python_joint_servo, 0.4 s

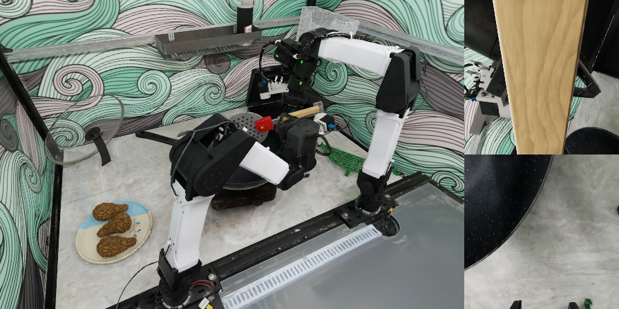R joints 18 97 98 -81 -6 -40, 316 -188 212, 14 15 -98, 85 -52 4, 30. L joints -78 107 60 51 -59 73, 237 -125 250, 94 -33 4, -8 -35 -93, 22. Camera -291 292 665, 70 -32 -64, -42 -91 -1
right.servo_j([0.311, 1.693, 1.703, -1.418, -0.106, -0.702])
right.gripper.move(0.030)
left.servo_j([-1.363, 1.866, 1.044, 0.889, -1.024, 1.276])
left.gripper.move(0.022)

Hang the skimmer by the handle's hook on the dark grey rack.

right.servo_j([0.179, 1.746, 1.614, -1.402, -0.023, -0.799])
right.gripper.move(0.031)
left.gripper.move(0.000)
